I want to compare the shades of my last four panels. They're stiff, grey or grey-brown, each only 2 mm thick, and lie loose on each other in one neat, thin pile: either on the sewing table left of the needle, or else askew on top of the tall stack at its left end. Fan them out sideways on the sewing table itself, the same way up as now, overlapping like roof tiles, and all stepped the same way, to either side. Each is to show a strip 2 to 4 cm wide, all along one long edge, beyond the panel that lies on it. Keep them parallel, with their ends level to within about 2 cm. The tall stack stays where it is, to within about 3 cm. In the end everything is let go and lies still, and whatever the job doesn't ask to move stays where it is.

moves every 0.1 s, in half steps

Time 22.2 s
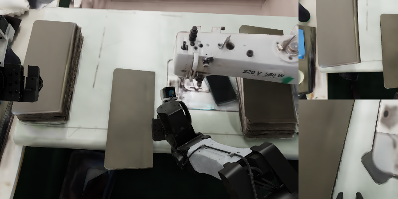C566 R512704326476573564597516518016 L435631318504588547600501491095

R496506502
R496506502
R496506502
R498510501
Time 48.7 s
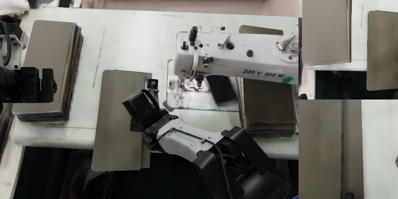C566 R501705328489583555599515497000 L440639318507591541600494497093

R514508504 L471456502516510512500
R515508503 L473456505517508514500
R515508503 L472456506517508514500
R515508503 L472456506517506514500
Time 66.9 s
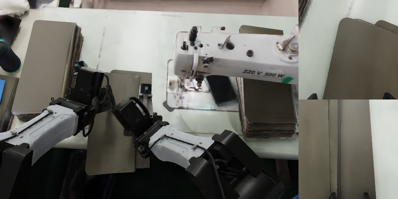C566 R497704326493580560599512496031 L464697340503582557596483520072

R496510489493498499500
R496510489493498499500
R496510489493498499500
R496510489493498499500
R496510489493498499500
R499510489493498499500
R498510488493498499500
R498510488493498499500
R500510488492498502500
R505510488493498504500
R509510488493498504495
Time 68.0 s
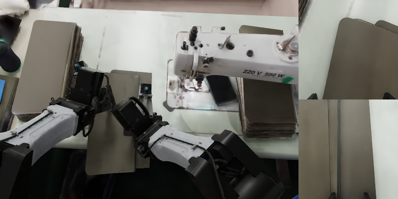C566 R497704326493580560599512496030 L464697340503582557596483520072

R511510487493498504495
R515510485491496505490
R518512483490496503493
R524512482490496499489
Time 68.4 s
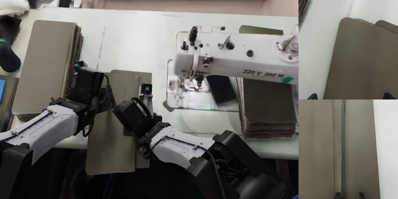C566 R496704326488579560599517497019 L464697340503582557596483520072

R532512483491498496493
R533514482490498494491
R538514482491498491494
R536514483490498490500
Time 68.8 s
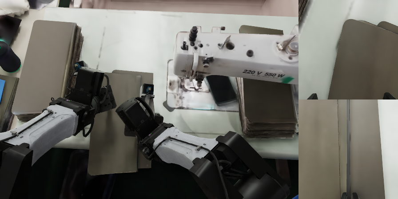C566 R496704326486579560598520498007 L464697340503582557596483520072

R534516484492500489500
R532516483492500489500
R532516483492500489500
R532516483492500489500
R532516483491500487500
R532516483491500487500
R532516483491500487500
R532516483491500487500
R532516483491500487500
R533516484491500487500
R532516483491500487500
R523512488491500491500
R516508491490500494500
R512502493491500496500
R508496493491500496500
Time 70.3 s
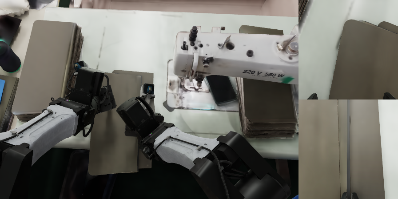C566 R497704326486579559598519498006 L464697340503582557596483520072

R508484493493500495500
R506470494494500497500
R507458496
R506444499499500498500
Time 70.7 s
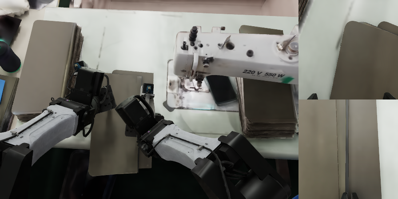C566 R498704324489583554599515497006 L464697340503582557596483520072

R509442500502502499500
R507436505507502501500
R509438516513502502495
R511442524515502503495
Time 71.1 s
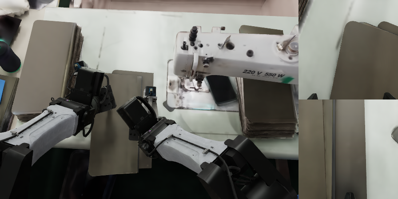C566 R501704320493587549599510497000 L464697340503582557596483520072

R506446528516502505500
R505454527516502505500
R505460527516502505500
R505462527517502507500
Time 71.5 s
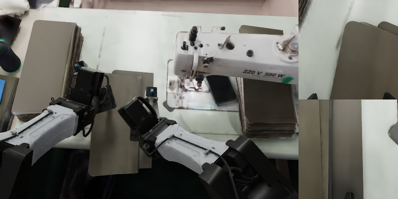C566 R502705320494587549600509497000 L464697340503582557596483520072

R500464530519500506500
R496466534520500507500
R495464532520500507500
R497464531517502507500
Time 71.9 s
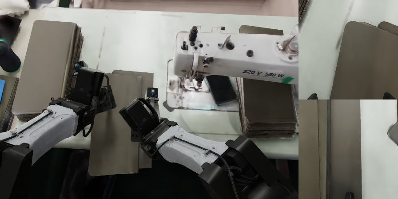C566 R502705320493586550600510497000 L464697340503582557596483520072

R497464529517502507500
R497464529515502506500
R497464529515502506500
R497464529515502506500
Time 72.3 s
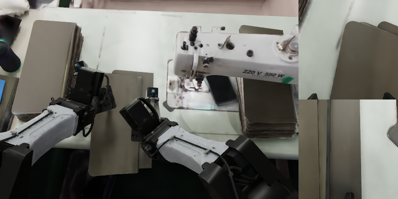C566 R503705320493586550599510497000 L464697340503582557596483520072

R497464527515502506500
R494466522514500504500
R493470517512500505500
R495480512508500502500
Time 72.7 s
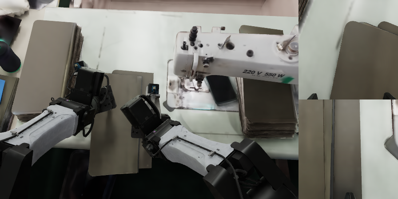C566 R502701323491583555599512497000 L464697340503582557596483520072

R497492506
hold
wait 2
R502506499
R504510498
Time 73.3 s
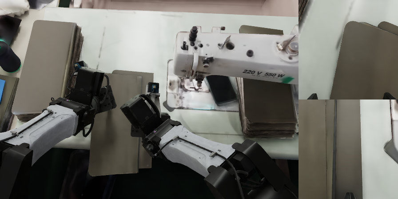C566 R502700324491582556599512497000 L464697340503582557596483520072

R504516498
R505522497
R506528494
R507532492
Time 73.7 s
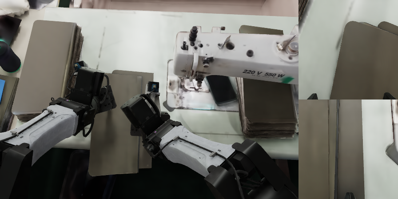C566 R502700325490581558599514498000 L464697340503582557596483520072

R507534492494500497500
R509536491494500497500
R509540491493500495500
R509540488493500495500
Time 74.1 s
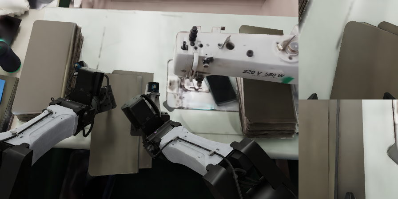C566 R501701325490581558599514498000 L464697340503582557596483520072

R508542489493500495500
R509542488494500497500
R509538488494500497500
R509534488494500497500
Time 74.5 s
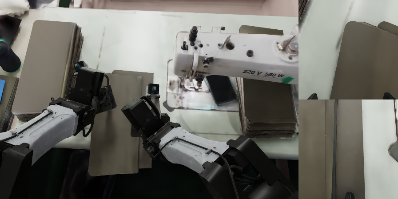C566 R502703325490581558599514498000 L464697340503582557596483520072

R508528489494500497500
R508528489493500495500
R508530489493500495500
R508528489493500495500
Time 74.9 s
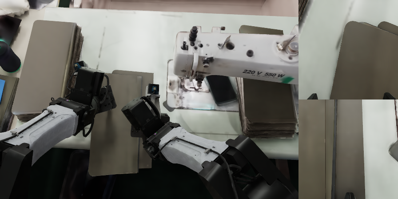C566 R502704325490581558599514498000 L464697340503582557596483520072

R508526489494500497500
R505516493
R505512493
R505512493
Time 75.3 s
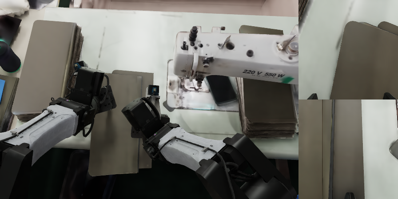C566 R502705325490581558599514497000 L464697340503582557596483520072

R505512493495500498500
R505512493495500498500
R505512493494500497500
R504510491494500497500
R504510491494500497500
R498510492495500498514
R490510494495500498506
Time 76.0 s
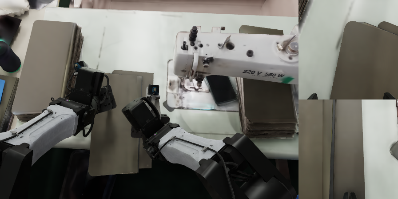C566 R502705325490581558599514497006 L464697340503582557596483520072

R487508493496500497507
R485510490494500497500
R484508488493500499515
R482508487493500499512
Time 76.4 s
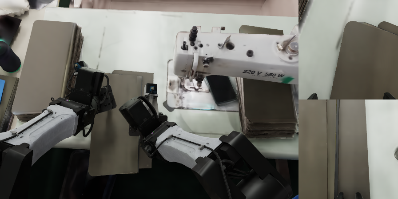C566 R500704326491580559599514497018 L464697340503582557596483520072

R482508487493500499516
R483508486493500499510
R488510486492500498510
R492510486492500498505
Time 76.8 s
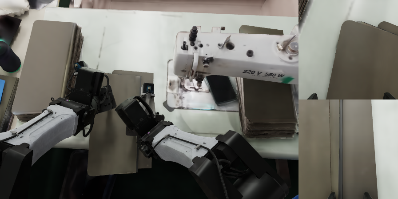C566 R498704326491580559599514497033 L464697340503582557596483520072

R492510486493500499500
R494510485493500499500
R494510485493500499500
R494510485493500499500
R494510485493500499500
R494510485493498499500
R494510485493498499500
R494510485493498499500
R494510485493498499500
R494510485493498499500
R497510486492498502500 L502474499
R500510484492498507500 L504450498
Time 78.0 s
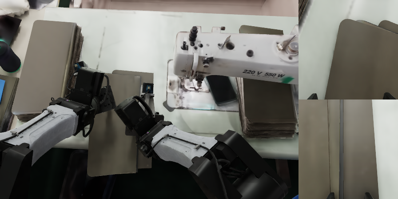C566 R498704326491580559599514497034 L464698339502583556597484520072

R501510486492498507500 L505420497
R502510483492498507500 L510390501506502499500
R501508481492498507500 L509382500506502499500
R503510480490498508494 L496390489501502502500
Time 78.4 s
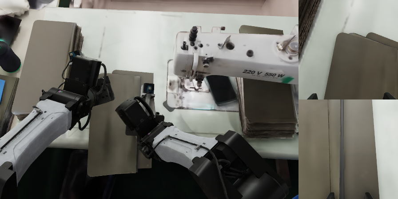C566 R498704327489579561599516497033 L464683341503581558596482520072

R505510479489498506494 L487402475496504505500
R505510479489496506500 L480408468494508506500
R505510479489496506494 L472410461493512508500
R506510478490496503494 L464410458493514508500
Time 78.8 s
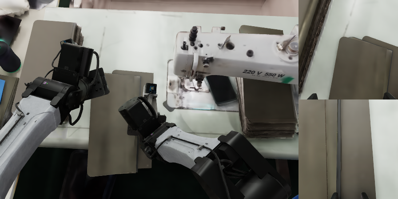C566 R499704327488579561598517496025 L462670338502582557597484519072

R506510478490496503500 L461414458493516508500
R506510478489496501493 L459416454491520509508
R508512477488496500493 L458420452492522511508
R508510477490496499500 L456422449492524511505
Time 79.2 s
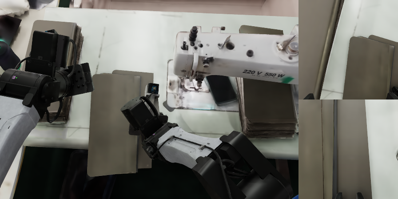C566 R500704327488579561598518496017 L454657333501584555598489515079

R506510478489494497494 L455424447492524511507
R508512477490494494494 L454424445491526509507
R510512476489494492500 L457424446491526509500
R510512476490494490500 L459428445491528509506
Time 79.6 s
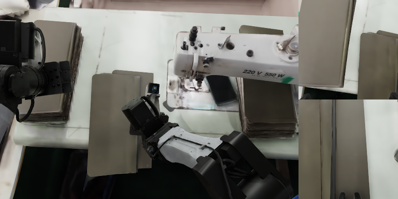C566 R501704327489579561598517496011 L445646328500586552599494509087

R510512476490496490500 L466434446493528508506
R510512476489496488500 L472442449492526507500
R512512475489496488500 L480452456494524506500
R513512477489496488500 L491462466496520505500
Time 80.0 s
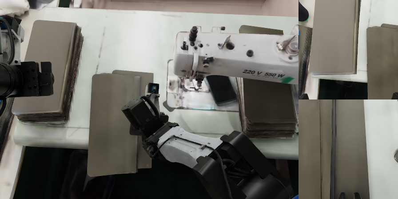C566 R501704327489579560599517496011 L438638323500587549600499502091

R514512479489496488495 L495472473496518502500
R515512478489498488495 L496476477496516502500
R511512478489496488500 L495476482498514501500
R506510478490496490500 L499478485498514501500
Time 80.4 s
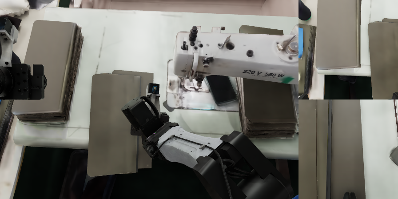C566 R502705327491579560599514496002 L436635320501588547600500497091

R506510478490496490500 L500478487500512500500
R508510482491498491500 L499480489500512500500
R508510482491498491500 L499478489500510500500
R507510483493498492500 L501482493502510499500
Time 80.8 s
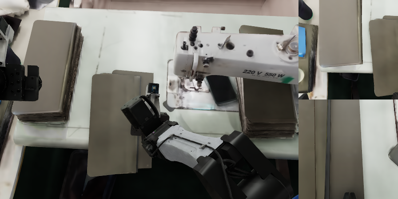C566 R502705326492581559599513496002 L434633318501589546600501495091

R507510483493498492496 L506486494502508499500
R506510485494498494500 L509490495501508497500
R503510485494498494500 L508490498503506496500
R501510486494498494500 L509488500504506498500
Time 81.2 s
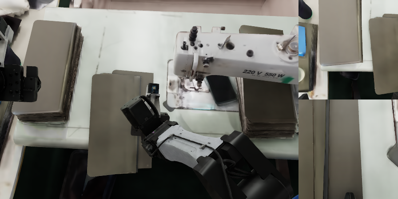C566 R502705326493581559599512496000 L434633318502589545600501494091

R501510486494498494500 L507488501504506498500
R501510486494498497500 L506488499504506498500
R501510486494498497500 L506492499
R502510487494498497500
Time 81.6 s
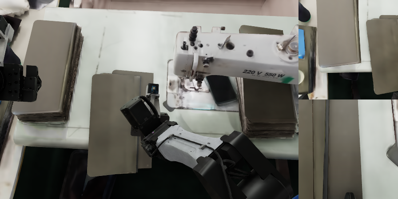C566 R502705326494581559599511496000 L435632318504588547600500492091

R502510487494498497500
R502510487494498497500
R502510487495498498500
R500510488495498498500
R499508482495498496500
R499508478495498496500
R497508474495498496514
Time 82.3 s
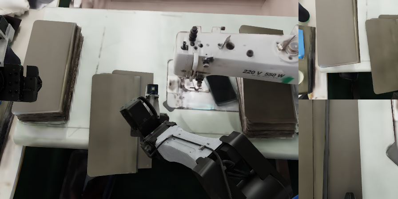C566 R502705325495581559599509496001 L435632318504588547600500491091

R497508474495498496506
R494510476494498497506
R496510480494500497500
R484508484493500499519
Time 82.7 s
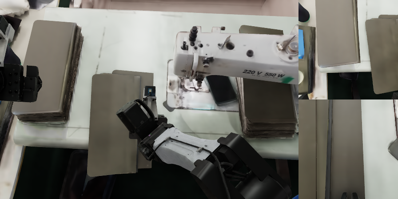C566 R501705324496581559600507497011 L435632318504588547600500491091

R481508485494500501518
R478508489494502501510
R485508493495502503500
R480508493496502505519
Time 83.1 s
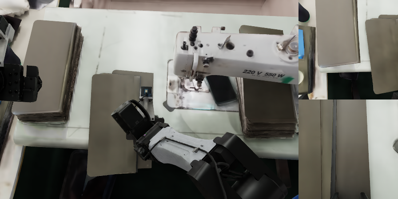C566 R500705323498581558600505497028 L435632318504588547600500491091

R475506491497502506519
R473506492497502506511
R481506494495502507507
R481506494496500509507
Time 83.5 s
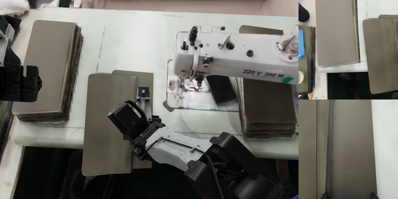C566 R498705323498581558600505497047 L435632318504588547600500491091

R483506493497500511500
R485506494497500511500
R485506494496500509500
R485506494496502509500
R485506494496500509500
R485506494496500509500
R485506494496500509500
R485506494496500509500
R485506494496502509500
R485506494496502509500
R485506494496500509500
R485506494496500509500
R487506493497500506500
R490506494496500502500
R492506493496500497500
R493508495495502496500
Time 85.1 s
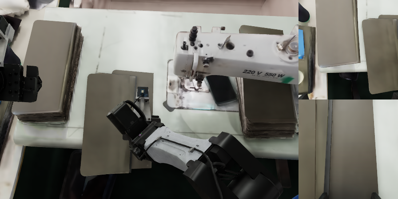C566 R498705323499582558600504497049 L435631318504588547600500491091

R493508495497502495500
R494508494496500493500
R492508493496500493500
R490508494496500493500
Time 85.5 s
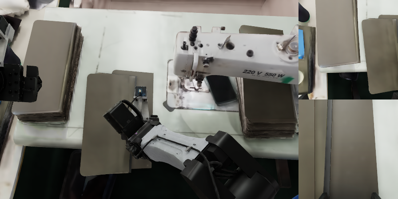C566 R497704323502582557600500496049 L435631318504588547600500491091

R487508493497500495493
R483508493497500495493
R483508493497498495489
R483508493496500493492
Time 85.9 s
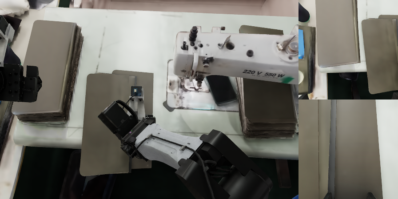C566 R496704323505582557600496497038 L435631318504588547600500491091

R483508493496500493489
R485510493498500492492
R485510493498500492489
R485510494498500492492
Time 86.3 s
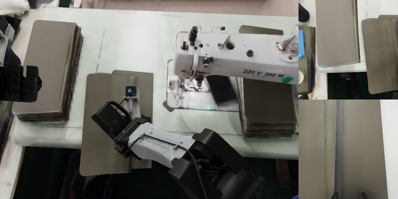C566 R494704323509581557600491497024 L435631318504588547600500491091

R485510494495500491489
R485510494495500491493
R487510493496502493492
R487510493496502493495
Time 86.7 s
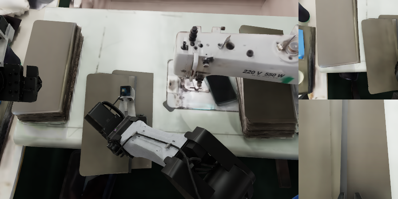C566 R492704323513581557599486497011 L435631318504588547600500491091

R487512493498502496494
R490512494
R492512493498502501494
R494510494
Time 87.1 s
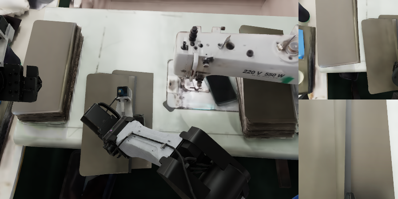C566 R491704323515581557599484498000 L435631318504588547600500491091

R495510496
R495510496
R495510496
R495510496
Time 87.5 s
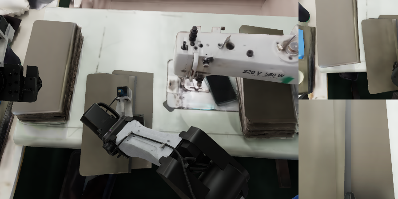C566 R491704323515581557599484497000 L435631318504588547600500491091

R495510496
R495510496
R495510496
R495510496
R495510496
R495510496
R495510496
R493510495
R493510495497500506500
R491508496497500511500
R488508495496500514500
R488508495499500519500
R486506496499500523500
R485506494497500527500
R483506493495500528500
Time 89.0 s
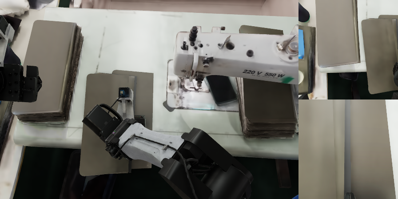C566 R491704323512580559599488496000 L435631318504588547600500491091

R483506493494498531500
R483506493494498531500
R481506494495498532500
R481506494494498531500
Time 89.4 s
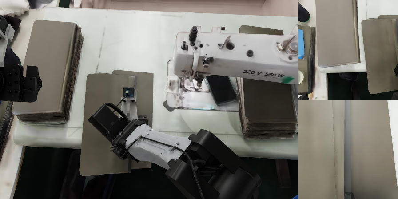C566 R491704323505581559600497496000 L435631318504588547600500491091

R483508493494496531500
R483508493494496531500
R483508493496496530500
R485508493495496528500
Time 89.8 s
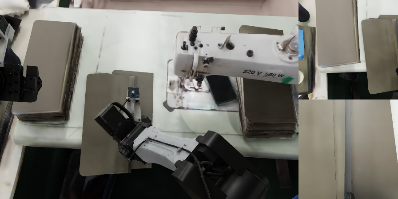C566 R491704323498580559600506496000 L435631318504588547600500491091

R485508493494496526500
R485510493493496524500
R485510490493496520500
R485510490493496515500
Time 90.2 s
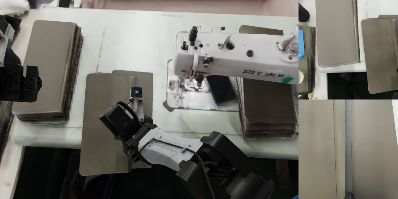C566 R491704324493580560599512496000 L435631318504588547600500491091

R487510489493496513500
R487510489492496511500
R489510488492496511500
R489510488492498511500
R489510488492496511500
R489510488492496511500
R487510489491496509514
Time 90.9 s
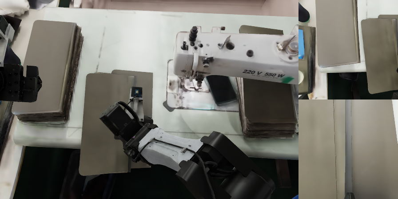C566 R491704324492580560599513497001 L435631318504588547600500491091

R486508487491496509506
R486508487493498508505
R489508488493498504500
R491508491493498504505
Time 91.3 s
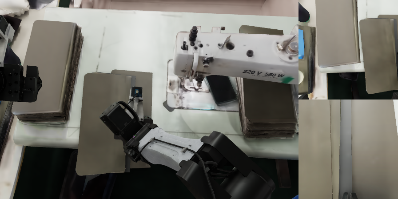C566 R490704324491580559599514497005 L435631318504588547600500491091

R489508492494498501505
R489508492494498501505
R491508491495500498500
R491508491
